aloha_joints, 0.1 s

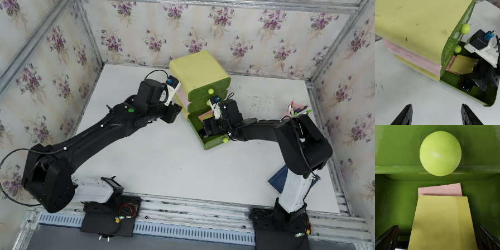R joints 34 107 55 8 2 2, 389 -50 56, 62 37 -70, 51 -86 0, 90. L joints -30 71 54 -20 0 0, 326 114 220, 69 -41 -59, -51 -86 0, 57. Camera -196 28 875, 56 3 -83, 9 -100 2
[-0.521, 1.232, 0.944, -0.346, 0.002, 0.002, 0.59, 0.588, 1.869, 0.954, 0.132, 0.034, 0.042, 0.93]

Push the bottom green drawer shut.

[-0.521, 1.232, 0.944, -0.346, 0.002, 0.002, 0.60, 0.593, 1.637, 0.880, -0.031, 0.045, 0.050, 0.94]
